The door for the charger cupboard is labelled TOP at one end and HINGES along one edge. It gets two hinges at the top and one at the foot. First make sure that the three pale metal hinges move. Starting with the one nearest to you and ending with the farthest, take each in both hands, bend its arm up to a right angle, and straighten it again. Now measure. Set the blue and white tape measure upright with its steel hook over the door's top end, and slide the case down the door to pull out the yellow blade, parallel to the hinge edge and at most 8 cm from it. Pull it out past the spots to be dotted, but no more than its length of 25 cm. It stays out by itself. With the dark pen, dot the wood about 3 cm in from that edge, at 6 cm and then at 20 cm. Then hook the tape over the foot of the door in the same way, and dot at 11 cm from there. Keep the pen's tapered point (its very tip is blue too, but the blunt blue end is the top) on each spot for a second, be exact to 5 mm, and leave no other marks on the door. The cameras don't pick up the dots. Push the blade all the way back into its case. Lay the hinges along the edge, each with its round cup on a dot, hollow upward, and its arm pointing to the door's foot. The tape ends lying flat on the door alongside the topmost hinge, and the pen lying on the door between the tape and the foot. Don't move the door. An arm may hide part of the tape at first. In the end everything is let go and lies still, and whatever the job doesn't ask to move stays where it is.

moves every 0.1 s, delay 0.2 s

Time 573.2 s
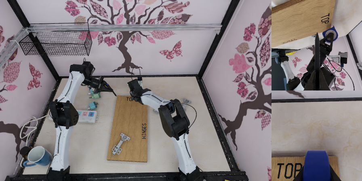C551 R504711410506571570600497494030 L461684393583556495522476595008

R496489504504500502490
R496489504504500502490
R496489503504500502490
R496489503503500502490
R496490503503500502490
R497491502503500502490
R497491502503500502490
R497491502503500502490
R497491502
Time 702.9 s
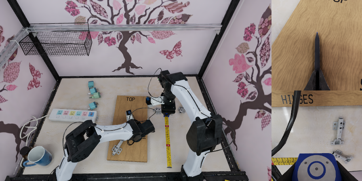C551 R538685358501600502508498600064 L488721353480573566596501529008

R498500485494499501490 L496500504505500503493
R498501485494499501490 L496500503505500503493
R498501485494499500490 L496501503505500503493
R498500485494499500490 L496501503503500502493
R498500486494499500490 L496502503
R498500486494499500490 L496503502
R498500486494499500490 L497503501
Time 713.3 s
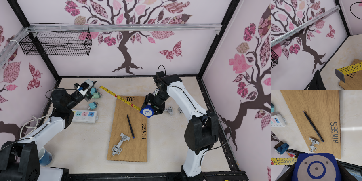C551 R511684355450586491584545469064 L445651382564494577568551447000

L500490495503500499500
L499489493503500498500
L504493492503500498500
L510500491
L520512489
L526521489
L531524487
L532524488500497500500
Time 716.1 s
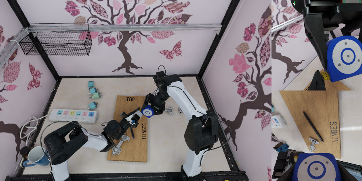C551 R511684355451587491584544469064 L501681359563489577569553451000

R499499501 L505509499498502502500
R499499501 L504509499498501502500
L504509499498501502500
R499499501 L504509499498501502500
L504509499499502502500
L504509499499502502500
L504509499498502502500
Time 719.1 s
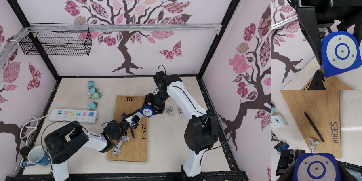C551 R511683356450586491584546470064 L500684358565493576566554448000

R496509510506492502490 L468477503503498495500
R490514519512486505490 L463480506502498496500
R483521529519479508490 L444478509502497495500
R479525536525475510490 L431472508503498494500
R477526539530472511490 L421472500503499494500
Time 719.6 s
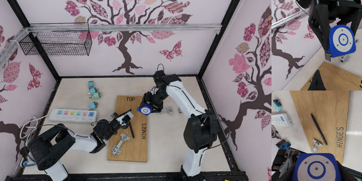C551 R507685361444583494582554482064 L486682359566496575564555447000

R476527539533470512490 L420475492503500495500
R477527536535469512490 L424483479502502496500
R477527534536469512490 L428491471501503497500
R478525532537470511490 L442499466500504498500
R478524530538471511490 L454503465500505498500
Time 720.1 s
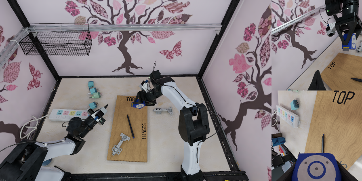C551 R498693375431573502569565532064 L453675359561492579569553452000

R479523528540472510490 L475505472499506498500
R480522525540472510490 L486505480499504498500
R482522523541473510490 L496502488499503498500
R483521521542474510490 L495500493
R484520517541476509490 L493498496
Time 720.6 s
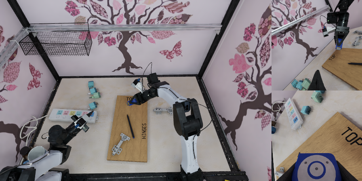C551 R489701386420559507542547578064 L441676350566492575567552447000

R485519515540477509490 L492497497501497498500
R489517511533482507490 L492497498501496498500
R492517507527486505490 L492497498502496498500
R496518503517491503490 L492497499502496498500
R498520501511495501490 L492497499502496498500
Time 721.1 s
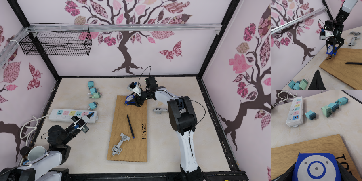C551 R484706392412547508515512598064 L442676349567493574566552445000

R500524499505498500490 L492497499502496498500
R501527497 L492497499502496498500
R502528497 L492497499502496498500
R502528497 L493496499502496498500
R502525497 L495494500502497499500
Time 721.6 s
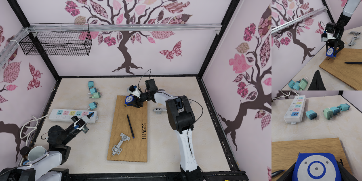C551 R483711393411544508511503599064 L441677349567493574566551445000

R502522497 L496494500502497499500
R502518497 L496495501502497500500
R502515496 L496497501
R503514496 L497498501
R503513495 L497498501
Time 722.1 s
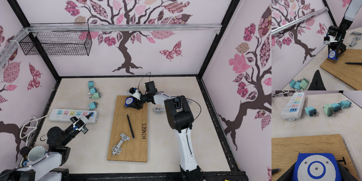C551 R483715393411544509511502599064 L441676349566491575567551446000

R503513495 L497500502
R502513495 L497500502
R502513495 L497500502
R503513496 L497500502
R503513496 L497500502
R503513496 L497500502
R502513495 L497500501
R502513495 L498500501
R503513495
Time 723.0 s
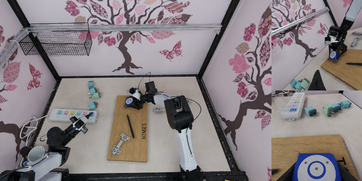C551 R483715393410544509511502599064 L440675349565491575568551448000

R503513496
R503513495
R503513495
R503513495
R503513495
R502513495
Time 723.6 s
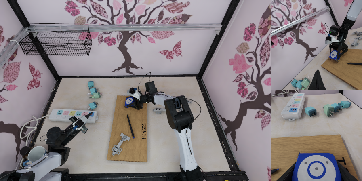C551 R483715393410544509511502599064 L440675349564491576568551448000

R502511496
R501508499
R501506500
R501506500
R502506500
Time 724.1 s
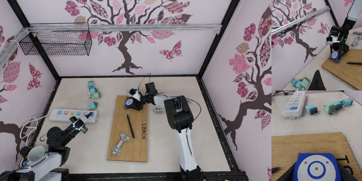C551 R483716392411544508510503599064 L440676349564491576568551448000

R502506500
R502506500
R501506499
R501506499
R501506499
R501508499
R501509499
R501511499
R502513499
R502515499
R502516499498501498490
R502516498497501498490
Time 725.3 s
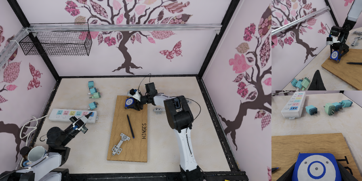C551 R483717393410543509510501600064 L440676349564491576568551448000

R503516498497502497490
R500500500500500500490
hold
hold
hold
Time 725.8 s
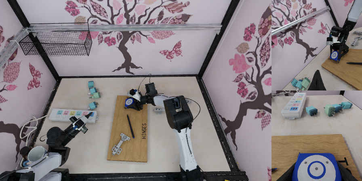C551 R483717393409542509509499600064 L440676349564491576568551448000

R500501500500500500525
R500501500500500500525
R500501500500500500522
hold
hold
hold
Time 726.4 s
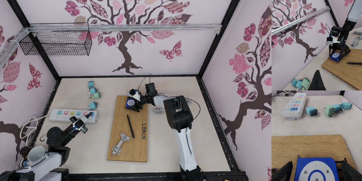C551 R483716393409541509509499600088 L440676349564491576568551448000

R505499500
R509497499
R522489497
R534482496
R535479496
R527473496500501500500
R517474497497503498500
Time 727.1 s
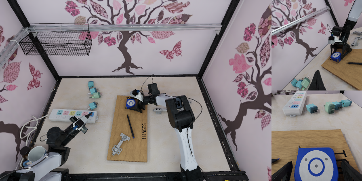C551 R491717393410542509510501599088 L440676349564491576568551448000

R514479498493506496500
R521481503486514492500
R530481510482521489500
R542480515478529486500
R549481518477534484500
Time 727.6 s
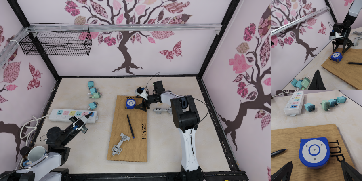C551 R497714393413547511518510598088 L440676349564491576568552448000

R553484516476536483493
R554488513475538483493
R556491508475539484474
R559492505476540484477
R562489501478541484472
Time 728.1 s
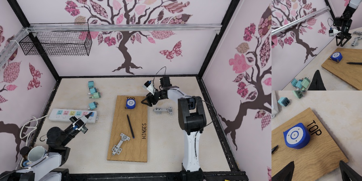C551 R512713398428565524553528580076 L440676349564491576568551448000

R563486499479542484483
R565482495481542484491
R566480493483543484500
R567480488484544484500
R568480484485544483500
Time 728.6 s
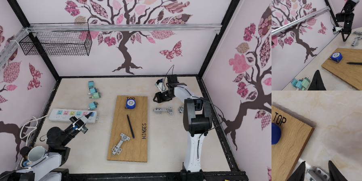C551 R535714397457585530588533533042 L440676349564491576568552448000

R568481480487544483500
R569480477488545482500
R568479473490544482500
R567479470491544481500
R558480471493537483500
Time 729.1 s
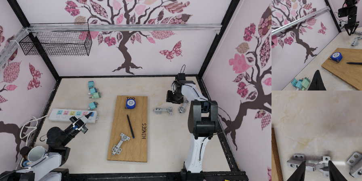C551 R558712391487595527596518480042 L440676349564491576568552448000

R549482472494532484500
R535488478496522488500
R525492483497515490500
R518496488498509492500
R515498491499506493500
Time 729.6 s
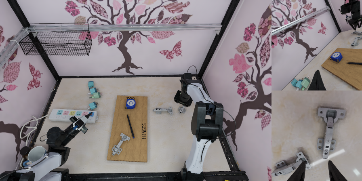C551 R571710385507597521586505449042 L440676349564491576568552448000

R513498493500505494500
R513497495500504494500
R513494497501504494500
R513493497501504494500
R512493497501504495500
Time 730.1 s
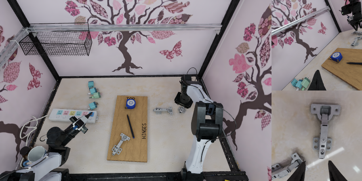C551 R572712384508598520585503447042 L440676349564491576568552448000

R512493496500504495500
R512493496500504495500
R511493496500504495500
R511493496500503495500
R511493496500503495500
R511493496500503495500
R511493496500503495500
R511493496500503495500
R510493496500503495500
R507493496500502496500
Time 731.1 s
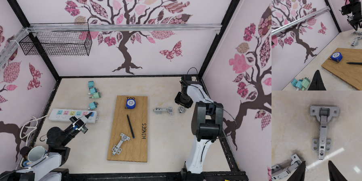C551 R573712384510597520584502446042 L440676349564491576568552448000

R504494497
R502494497
R501494497
R501494497
R501494497
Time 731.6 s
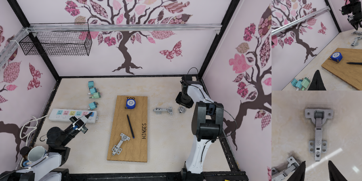C551 R575712384513597520584500445042 L440676349564491576568552448000

R501494497
R501494497
R500494497
R500496498
hold
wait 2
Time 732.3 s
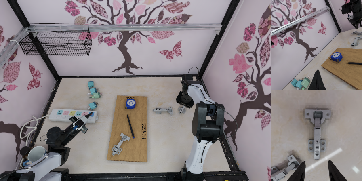C551 R575710384514597520583500445042 L440676349564491576568552448000

hold
R500505500500501500500
R500508501
R502516503500502500500
R503522507
R504529510502502500500
R505536511
R505538511
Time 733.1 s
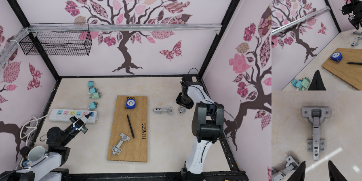C551 R575713383514597520582500443042 L440676349564491576568552448000

R505537511
R504528510
R503522509
R502517507
R501515505
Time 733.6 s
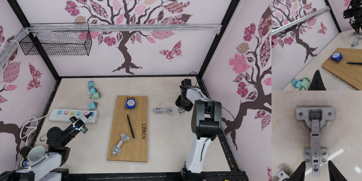C551 R577721385515597521582500442042 L440676349564491576568552448000

R501515502
R501516501
R501515501
R501515501
R501515502
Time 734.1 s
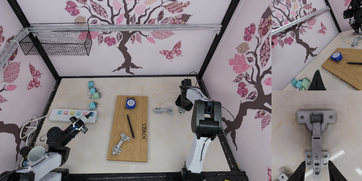C551 R577721386515596522582501442042 L440676349564491576568552448000

R501515502
R501515502
R501515502
R501515501
R500512501
R500506501
R500502502
R500503501
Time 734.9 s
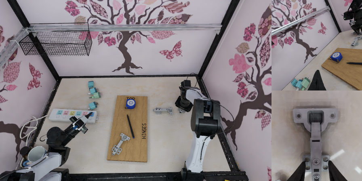C551 R577725386515597520582500442042 L440676349564491576568552448000

R500503501
R500503501
R500503501
R500503500
R500502500
R500503500
R499503500
R499503500
R499503500
R500503500
R500503500
R499502500
R499502500
R499502500499500500460
R499502500499500500460
R500502499499500500481
R499502499499500500485
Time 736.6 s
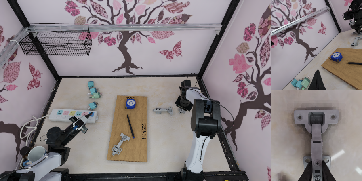C551 R577725386515597521581500442016 L440676349564491576568552448000

R499502499499500500485
R499502499499499500485
R499502499
R499502499
R499502499
R499502499
R499502499
R499502499
R499502499
R499502499
R499502499
R500502499
R500502499
R499502499
R500502499
hold
R500502499
hold
R499502499
hold
R500502499
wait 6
R500490501501500500490
R500479502502500500490
R500464501
R500450502
R499449505505501500490
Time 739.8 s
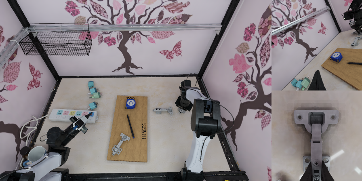C551 R577724385514597518582499443016 L440676349564491576568552448000

R497452508507500500490
R484459508507497500490
R471459511508494500490
R449457515509489500490
R431456517510485500490
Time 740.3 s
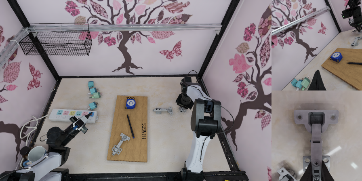C551 R575719385514598514583496445016 L440676349564491576568552448000

R421457514510483501490
R419460509509484501490
R422463502508485502490
R423466498508486502490
R425471492506486502490
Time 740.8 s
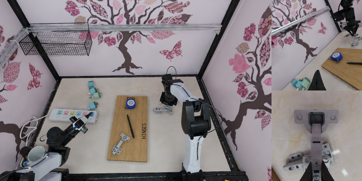C551 R544712387509598520595498469016 L440676349564491576568552448000

R425475488506486502490
R436480487505489502490
R446483487505491502490
R467486494504496502490
R481487501505499502490
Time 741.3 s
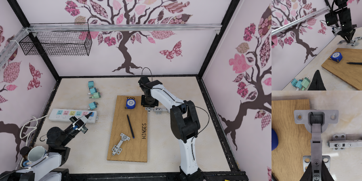C551 R514710379503598521600498493016 L440676349564491576568552448000

R491489506505502502490
R495492508506503503490
R496492509506503503490
R497493509506503503490
R497492508506503502490
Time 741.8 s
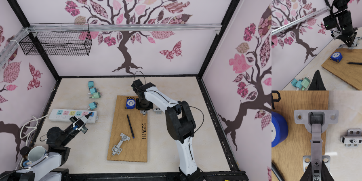C551 R510713377503598519600497497016 L440676349564491576568552448000

R497490507506503502490
R497488507506503503490
R498487508506503503490
R498486508506503503490
R497486507506503503490
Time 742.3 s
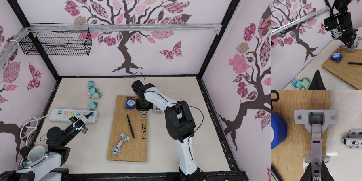C551 R510714378504598519600497497016 L440676349564491576568552448000

R496486507506503503490
R496486507506503503490
R497486507506503502490
R497486507506503502490
R497486507506503502490
R498486508506503502490
R498486508506503503490
R498486507506502503490
R498486507505502503490
R497487506505502502490
R497486505505502502490
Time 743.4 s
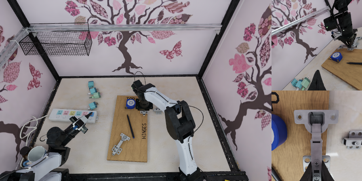C551 R510714378504598520600497495016 L440676349564491576568552448000

R497486505505502502490
R499486506505502502490
R498486506505502502490
R498486506505502502490
R498486505505501502490
R498487506505501502490
R498487506505501502490
R498486506505501502490
R498486506505501502490
R498487506505501502490
R498489506505501502490
R497491506504501502490
R496496506504501502490
R495501506504501502490
R494504506504501501490
R494506505503501501490
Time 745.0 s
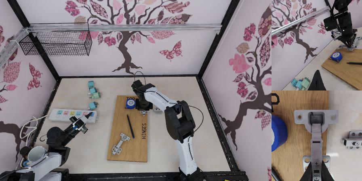C551 R510715379503598521600498495016 L440676349564491576568552448000

R494503505503501501490
R495500505504501502490
R495498504504501502490
R495498504504501502490
R495498504504501502490
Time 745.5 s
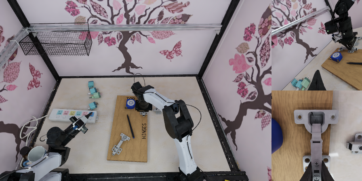C551 R510719379504598520600497495016 L440676349564491576568552448000

R495500503504501502490
R496501502503501501490
R496503501502501501490
R497503500
R497503500
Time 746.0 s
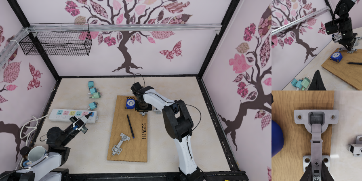C551 R509720380504597522600497495016 L440676349564491576568552448000

R497503499
R497503499
R497503499
R497503498
R497503498
R498503498
R497503498
R497503498
R498503498
R498503498
R498503498
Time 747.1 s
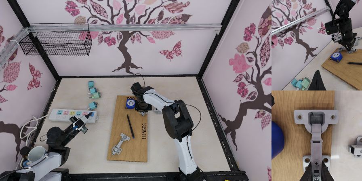C551 R509720380504597523600497494016 L440676349564491576568552448000

R498503498
R498503498
R498503498
R498503497
R498500497
R498498497
R498497496
R498496494
R498496494
R498497494
R498499494
R498500494
R498501494
R498502494
R498502494
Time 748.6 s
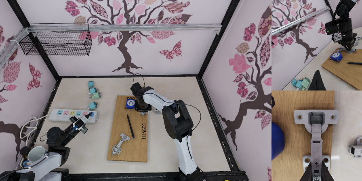C551 R509720381504597524600497494016 L440676349564491576568552448000

R498502494
R498502494
R498502494
R498502494
R498502494
R498502494
R498502494
R498502494
R498502494
R498490494
R497479494499501500490
R497473494
R497468495
R495475500
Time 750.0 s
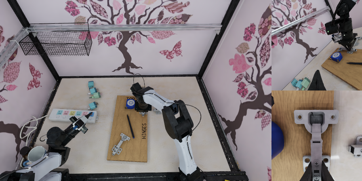C551 R510719379506597522600496494016 L440676349564491576568552448000

R496483501502501502490
R496492502503501503490
R495498502503501503490
R495499502503501503490
R495498503503501503490
